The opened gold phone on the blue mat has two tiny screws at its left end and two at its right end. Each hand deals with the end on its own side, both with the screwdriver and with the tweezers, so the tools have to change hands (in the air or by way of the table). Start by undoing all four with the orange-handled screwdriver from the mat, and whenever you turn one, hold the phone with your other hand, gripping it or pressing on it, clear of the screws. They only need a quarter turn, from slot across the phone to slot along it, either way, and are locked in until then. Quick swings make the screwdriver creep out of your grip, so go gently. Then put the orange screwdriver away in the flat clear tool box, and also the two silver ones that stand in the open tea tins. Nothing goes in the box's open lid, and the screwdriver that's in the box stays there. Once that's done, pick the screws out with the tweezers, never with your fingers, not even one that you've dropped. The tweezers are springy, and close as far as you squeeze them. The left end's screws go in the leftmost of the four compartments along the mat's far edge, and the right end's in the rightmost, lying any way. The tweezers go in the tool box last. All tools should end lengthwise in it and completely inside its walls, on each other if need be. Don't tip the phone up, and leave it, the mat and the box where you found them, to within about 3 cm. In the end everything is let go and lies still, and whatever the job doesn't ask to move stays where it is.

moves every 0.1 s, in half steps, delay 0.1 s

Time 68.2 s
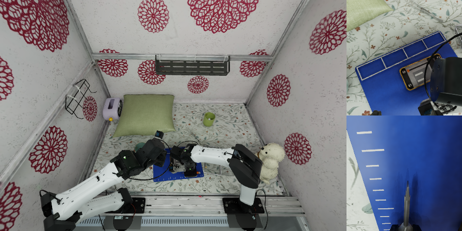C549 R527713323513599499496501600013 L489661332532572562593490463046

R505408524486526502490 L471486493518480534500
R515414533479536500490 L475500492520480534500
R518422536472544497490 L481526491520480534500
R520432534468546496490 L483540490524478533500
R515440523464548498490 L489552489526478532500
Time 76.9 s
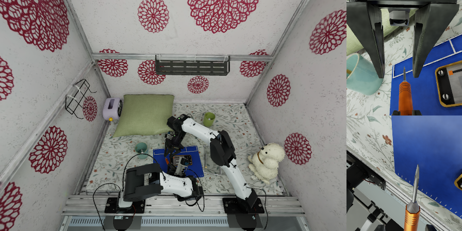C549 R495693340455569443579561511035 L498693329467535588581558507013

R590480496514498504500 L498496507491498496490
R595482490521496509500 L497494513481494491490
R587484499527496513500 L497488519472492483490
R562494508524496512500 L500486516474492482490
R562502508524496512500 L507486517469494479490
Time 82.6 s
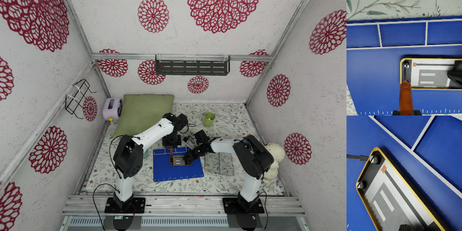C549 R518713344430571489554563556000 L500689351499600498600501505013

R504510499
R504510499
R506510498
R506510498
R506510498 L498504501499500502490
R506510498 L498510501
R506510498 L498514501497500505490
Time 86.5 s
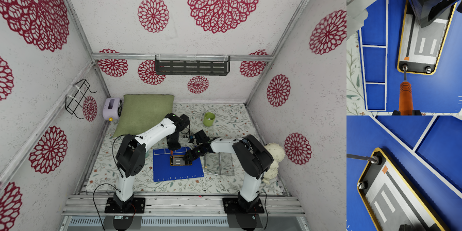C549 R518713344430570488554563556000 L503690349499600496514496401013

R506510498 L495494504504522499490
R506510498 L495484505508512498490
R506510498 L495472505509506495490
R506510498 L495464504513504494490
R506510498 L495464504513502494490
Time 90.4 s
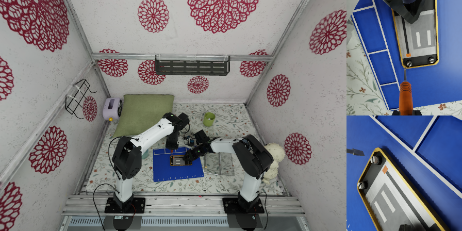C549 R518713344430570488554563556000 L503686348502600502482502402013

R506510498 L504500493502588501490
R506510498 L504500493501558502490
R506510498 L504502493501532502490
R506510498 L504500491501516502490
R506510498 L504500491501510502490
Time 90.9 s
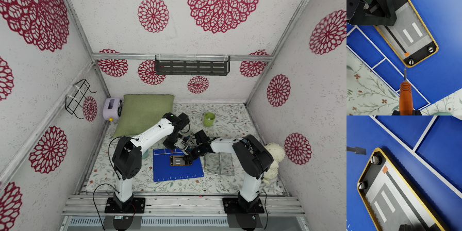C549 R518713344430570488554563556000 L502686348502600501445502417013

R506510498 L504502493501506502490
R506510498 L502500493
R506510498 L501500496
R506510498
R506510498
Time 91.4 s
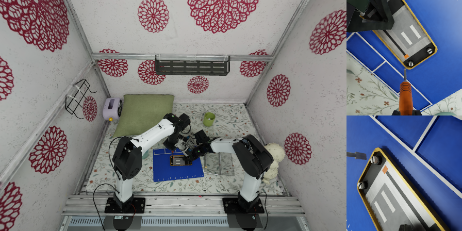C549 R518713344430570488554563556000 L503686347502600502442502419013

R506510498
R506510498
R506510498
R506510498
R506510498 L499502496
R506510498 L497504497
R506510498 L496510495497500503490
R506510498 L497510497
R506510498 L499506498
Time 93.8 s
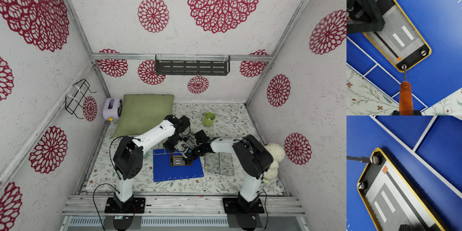C549 R518713344430570488554563556000 L502689346499600498441498419013

R506510498 L503496503
R506510498 L502496501
R506510498 L503496503
R506510498 L501496502
R506510498 L501496502
R506510498
R506510498
R506510498 L500504500
R506510498 L499508498499500502490
R506510498 L498512501497500505490
R506510498 L498516501497500505490
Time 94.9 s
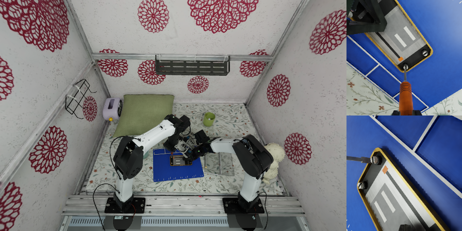C549 R518713344430570488554563556000 L502689346500600499441499419013

R506510498 L498514501
R506510498 L496506499
R506510498 L496504499
R506510498 L496504499
R506510498 L498504499
R506510498 L498504499
R506510498 L498504499
R506510498 L498504499
R506510498 L496504499
R506510498 L498504499
R506510498 L498504499
R506510498 L498504499
R506510498 L498504499
R506510498 L496504499
R506510498 L496504499
R506510498 L496504499
R506510498 L498504501499476502490
R506510498 L498504501499452502490
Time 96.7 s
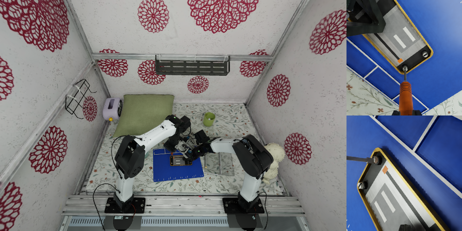C549 R518713344430570488554563556000 L502690346498600498442497419013

R506510498 L498504501501432502490
R506510498 L499504502501420504490
R506510498 L499504502501416504490
R506510498 L499504502499412504490
R506510498 L498504501499436502490
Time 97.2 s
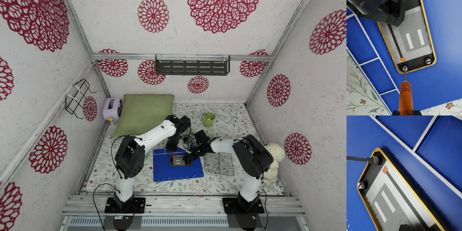C549 R518713344430570488554563556000 L503690347498600499477498403013

R506510498 L498504501499458502490
R506510498 L498494499500478500490
R506510498 L498482499501486498490
R506510498 L498472499505492495490
R506510498 L498462499506494492490
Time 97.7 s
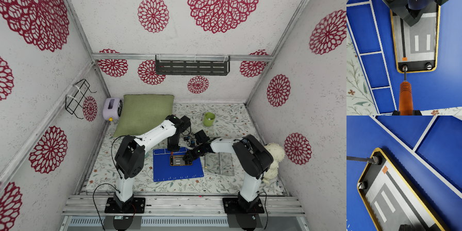C549 R518713344430570488554563556000 L503690347498600499497499400013

R506510498 L498462499506496492490
R506510498 L498464499506496492490
R506510498 L498466499507496494490
R506510498 L498470499505496495490
R506510498 L498472499505496495490
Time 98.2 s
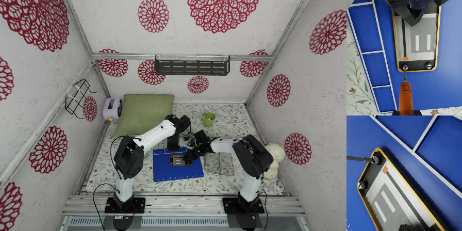C549 R518713344430570488554563556000 L503689347499600500498500400013

R506510498 L498472499505498495490
R506510498 L498474499503498495490
R506510498 L498482499
R506510498 L500492500
R506510498 L504496501
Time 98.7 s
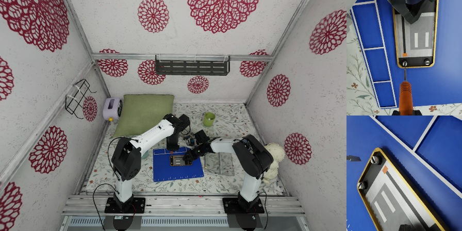C549 R518713344430570488554563556000 L503686347500600502499502400013

R506510498 L507496502
R506510498 L507496502
R506510498 L505498503
R506510498
R506510498
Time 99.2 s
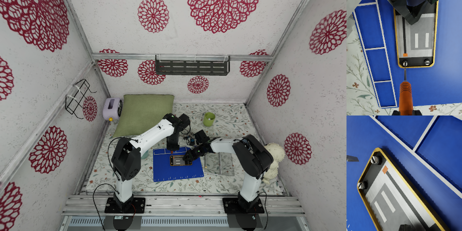C549 R518713344430570488554563556000 L503685347501600502499502400013

R506510498
R506510498 L498502492
R506510498 L493504483
R506510498 L489504474
R506510498 L483506469
R506510498 L488506470
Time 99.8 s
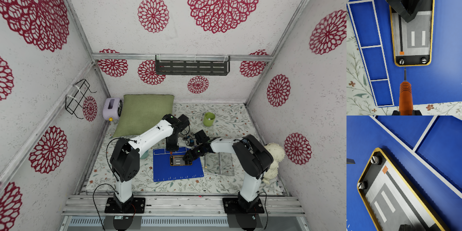C549 R518713344430570488554563556000 L502685345501600501500501400013

R506510498 L493508475
R506510498 L497508480
R506510498 L497510482
R506510498 L495510483
R506510498 L495510481
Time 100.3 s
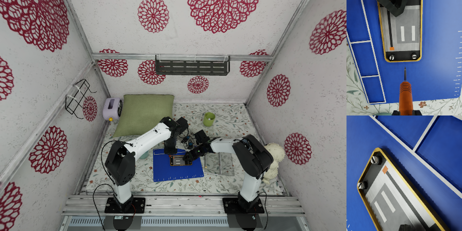C549 R518713344430570488554563556000 L500685341501600501500501400013

R506510498 L496508485
R506510498 L499508490501454498490
R506510498 L500508494499406498490
R506510498 L499508496499368498490
R506510498 L499508496499348496490
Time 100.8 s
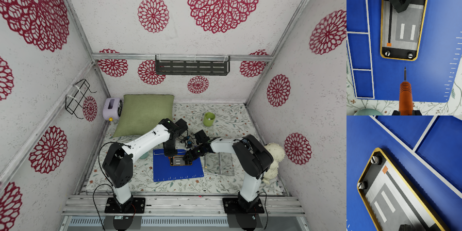C549 R518713344430570488554563556000 L499685339501600502523501403013

R506510498 L499508496499338496490
R506510498 L499508496497334497490
R506510498 L499508498498332499490
R506510498 L499508498498330499490
R506510498 L498508499500376500490
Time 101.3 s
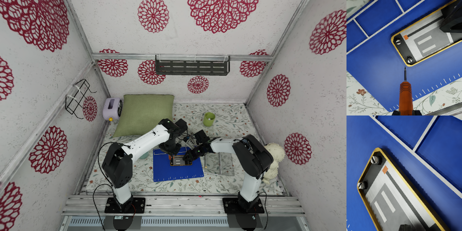C549 R518713344430570488554563556000 L499685340502600501593499464013

R506510498 L498508499501424502490
R506510498 L498508501502462501490
R506510498 L498508501502482501490
R506510498 L498508501502490501490
R506510498 L496508499
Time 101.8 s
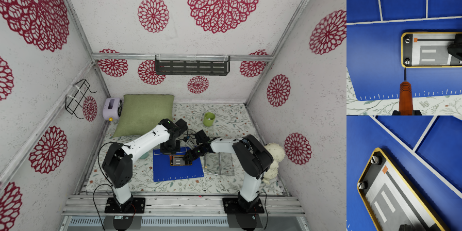C549 R518713344430570488554563556000 L499685341502600501600498505013

R506510498 L496508499
R506510498 L496504499
R506510498 L497502503
R506510498 L497500503
R506510498 L497500503
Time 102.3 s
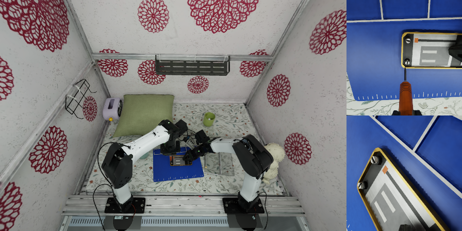C549 R518713344430570488554563556000 L499686340502600501600498507013

R506510498
R506510498
R506510498
R506510498
R506510498 L502502499
R506510498 L504506501499502502490
R506510498 L507510502
R506510498 L511514503497504503490
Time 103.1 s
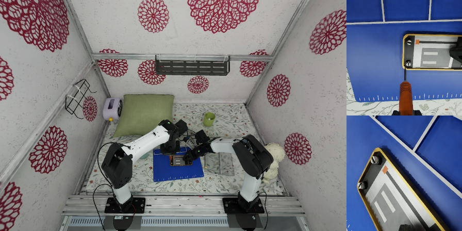C549 R518713344430570488554563556000 L499686341501600502600498507013

R506510498 L511516503495504504490
R506510498 L514518504495504504490
R506510498 L514518506495504504490
R506510498 L514512506
R506510498 L512506507
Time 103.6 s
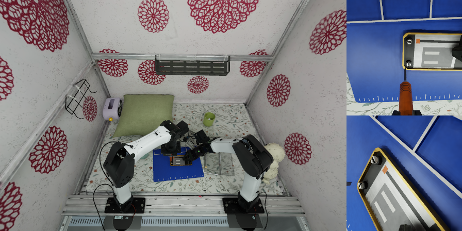C549 R518713344430570488554563556000 L499688340500600501600500506013

R506510498 L512504507
R506510498 L512504507
R506510498 L510504506
R506510498 L507506504
R506510498 L504504499
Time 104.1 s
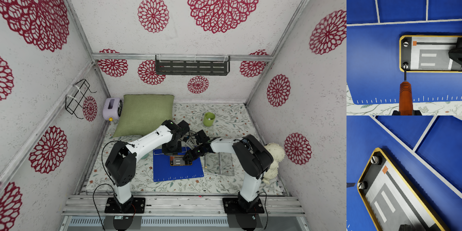C549 R518713344430570488554563556000 L501689341500600501600500505013

R506510498
R506510498
R506510498
R506510498
R506510498
R506510498 L499506498499498502490
R506510498 L498510499497498503490
R506510498 L498514499495498505490
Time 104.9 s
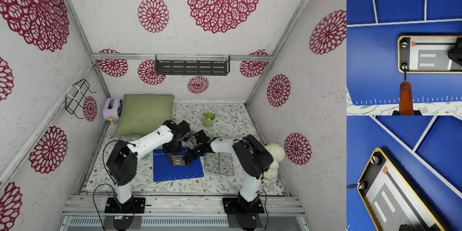C549 R518713344430570488554563556000 L501689341499600500600501505013

R506510498 L498514499495498505490
R506510498 L498508499
R506510498 L498506499
R506510498 L498506499
R506510498 L498506499
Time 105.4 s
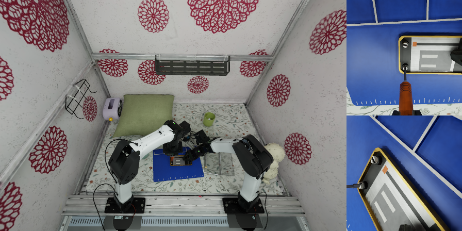C549 R518713344430570488554563556000 L501690341498600499600502505013

R506510498 L498506499
R506510498 L498506499
R506510498 L498506499
R506510498 L498506499
R506510498 L498506499
R506510498 L498506499
R506510498 L496506501
R506510498 L495506505500496500490
R506510498 L495506505498526501490
R506510498 L497506505498556501490
R506510498 L499506502498582499490
R506510498 L499506502498596499490
R506510498 L499506502498602499490
R506510498 L499506502498606499490
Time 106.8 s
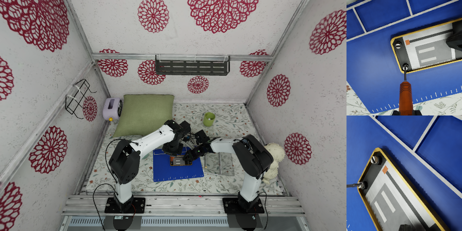C549 R518713344430570488554563556000 L502690341498600498596501470013

R506510498 L497506503498608499490
R506510498 L497506503498610501490
R506510498 L497506503498610501490
R506510498 L497506503500610500490
R506510498 L494506502500612500490
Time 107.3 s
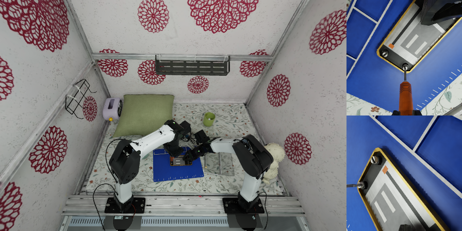C549 R518713344430570488554563556000 L503690340499600497560498420013

R506510498 L494506502500612500490
R506510498 L493506504501582502490
R506510498 L493506504501552502490
R506510498 L493494504506528498490
R506510498 L491484507508516498490
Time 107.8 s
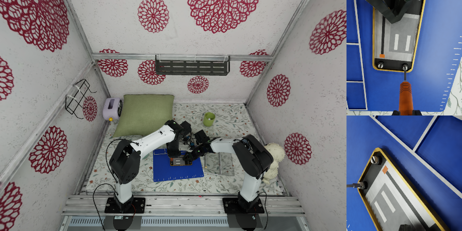C549 R518713344430570488554563556000 L503690339500600497516497401013

R504498501501502498500 L491474507511510495490
R503488503504502499500 L493464506514508492490
R501482504 L491464507514506492490
R502476506506502500500 L493466504512504492490
R500470506509502502500 L495472504510504493490
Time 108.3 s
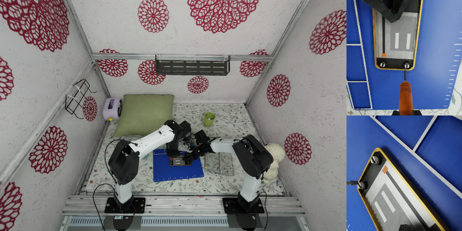C549 R518713344430570488554563556000 L503689339500600499511499401013

R500466506509502502500 L497478503509504493490
R500468506509500502500 L499478502506504492490
R497468505507500504500 L498478501506504492490
R495468505507500504500 L501480502506502492490
R495466505507500504500 L502486501505502495490
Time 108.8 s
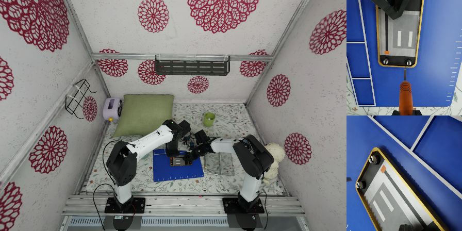C549 R519713345430571489555562556000 L502687339501600502510502400013

R495466505507500504500 L502496501
R495468505507500504500
R495470505508500506500
R495478505505500505500
R497490503
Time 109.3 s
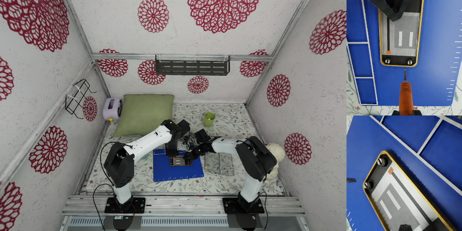C549 R518710345430570491554561557000 L502686339502600503509503400013

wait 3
R498492501 L500492500
R498486501 L500482500
R498468501 L498464501499500490490
R499452498502500501500 L496446501499500482490
R504442493510506497514 L492434502502500468490
R510444483513510494506 L490424503503500458490
